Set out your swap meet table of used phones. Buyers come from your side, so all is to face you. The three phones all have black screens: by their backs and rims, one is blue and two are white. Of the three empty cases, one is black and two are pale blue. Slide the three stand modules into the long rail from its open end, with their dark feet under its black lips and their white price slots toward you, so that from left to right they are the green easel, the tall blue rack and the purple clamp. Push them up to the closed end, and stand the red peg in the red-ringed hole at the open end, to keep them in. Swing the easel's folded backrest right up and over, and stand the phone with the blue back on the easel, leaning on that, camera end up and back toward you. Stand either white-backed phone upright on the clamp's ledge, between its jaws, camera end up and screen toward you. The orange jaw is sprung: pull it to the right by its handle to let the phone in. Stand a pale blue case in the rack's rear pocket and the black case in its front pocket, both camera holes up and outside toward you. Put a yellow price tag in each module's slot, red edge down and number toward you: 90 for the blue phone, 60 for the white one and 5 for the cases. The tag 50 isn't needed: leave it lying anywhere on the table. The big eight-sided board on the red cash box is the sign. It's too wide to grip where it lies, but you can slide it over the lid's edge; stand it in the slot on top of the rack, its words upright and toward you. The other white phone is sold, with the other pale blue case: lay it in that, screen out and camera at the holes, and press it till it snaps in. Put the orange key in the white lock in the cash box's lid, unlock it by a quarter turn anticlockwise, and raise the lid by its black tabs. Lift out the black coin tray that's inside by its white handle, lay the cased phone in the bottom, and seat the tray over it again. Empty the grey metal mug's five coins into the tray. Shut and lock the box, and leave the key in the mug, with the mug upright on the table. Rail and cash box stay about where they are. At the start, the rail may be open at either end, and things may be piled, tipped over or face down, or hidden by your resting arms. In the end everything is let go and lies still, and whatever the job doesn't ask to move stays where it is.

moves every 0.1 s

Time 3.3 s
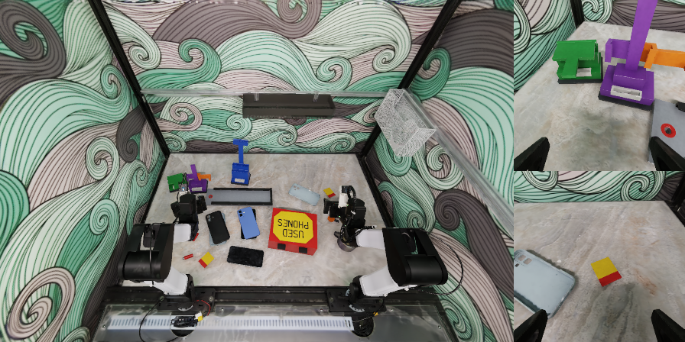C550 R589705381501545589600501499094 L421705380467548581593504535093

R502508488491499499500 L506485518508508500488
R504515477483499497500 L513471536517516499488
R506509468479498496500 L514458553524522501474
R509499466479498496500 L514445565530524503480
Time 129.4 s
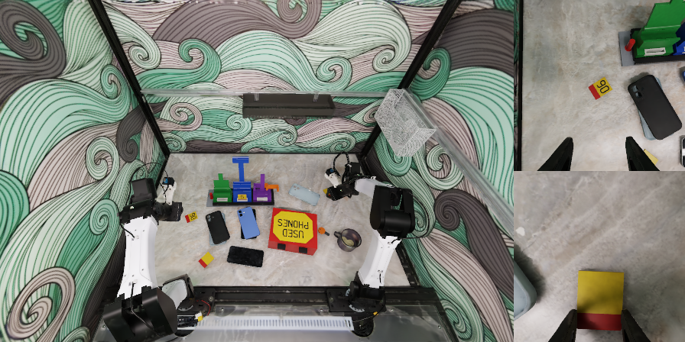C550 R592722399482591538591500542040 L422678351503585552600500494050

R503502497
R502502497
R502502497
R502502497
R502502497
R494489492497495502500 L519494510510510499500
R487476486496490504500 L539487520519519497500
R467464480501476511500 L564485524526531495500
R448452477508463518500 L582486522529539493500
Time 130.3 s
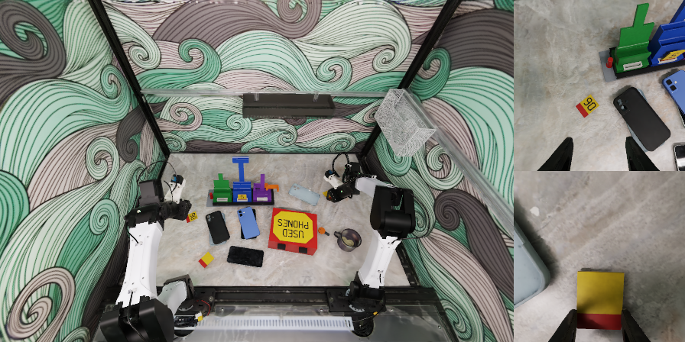C550 R590721393477593529586505550040 L433675356515576564597500477050

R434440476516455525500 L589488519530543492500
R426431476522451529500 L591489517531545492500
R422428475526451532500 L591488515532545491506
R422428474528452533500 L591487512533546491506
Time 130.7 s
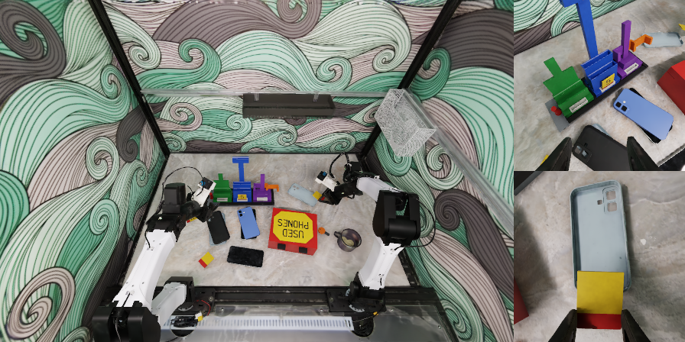C550 R573709385447582522556514581040 L461675360550556566578503437053

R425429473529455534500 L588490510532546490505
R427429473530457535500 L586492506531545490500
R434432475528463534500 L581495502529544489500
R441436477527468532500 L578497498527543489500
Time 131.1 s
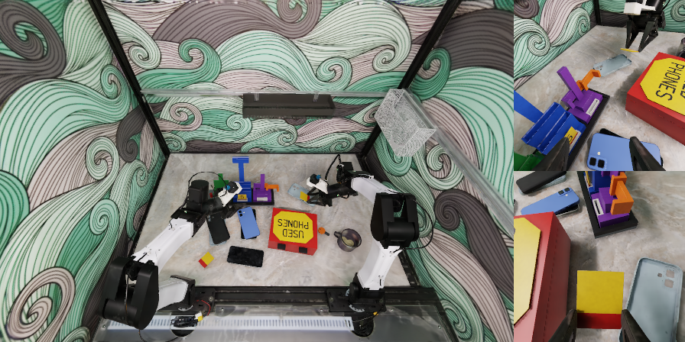C550 R554699377422562509518508598040 L487678364580539547545513412056

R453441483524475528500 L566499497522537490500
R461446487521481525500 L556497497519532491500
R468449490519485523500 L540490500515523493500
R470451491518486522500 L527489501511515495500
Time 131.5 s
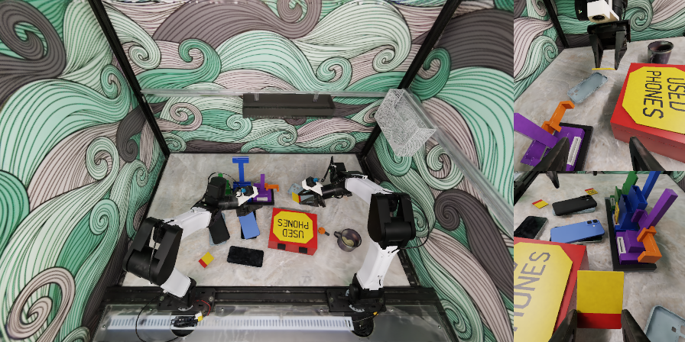C550 R543693373413549501500498600040 L504682365592530527521521405056

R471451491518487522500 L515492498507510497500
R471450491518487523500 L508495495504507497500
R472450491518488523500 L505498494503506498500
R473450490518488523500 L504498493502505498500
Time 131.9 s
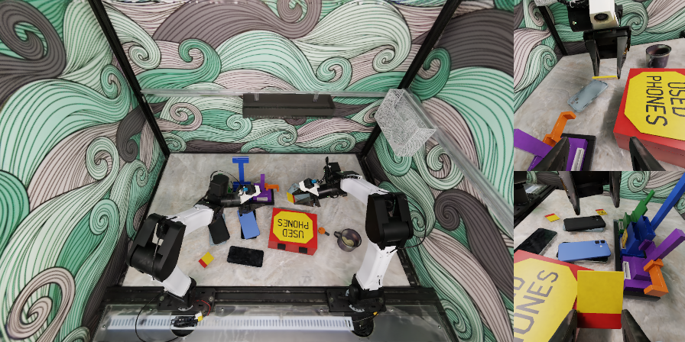C550 R536688370408539495490489599040 L506681366593527525518524405056

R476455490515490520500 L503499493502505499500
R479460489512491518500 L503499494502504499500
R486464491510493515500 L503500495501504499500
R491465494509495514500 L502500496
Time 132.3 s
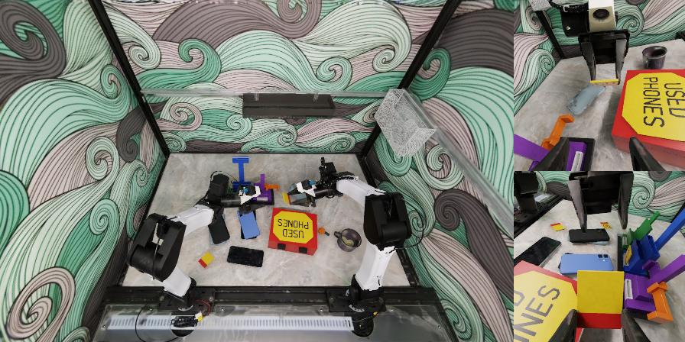C550 R532686368406533491485484598040 L506680365594526522516525404056

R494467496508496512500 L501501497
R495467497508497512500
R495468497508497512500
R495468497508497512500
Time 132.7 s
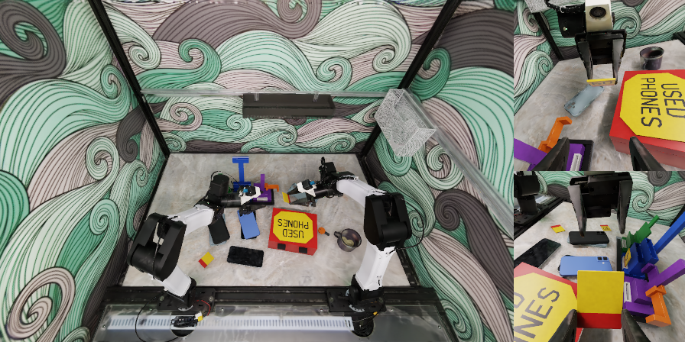C550 R531684368405531491485481597040 L507680365594526521514525404056

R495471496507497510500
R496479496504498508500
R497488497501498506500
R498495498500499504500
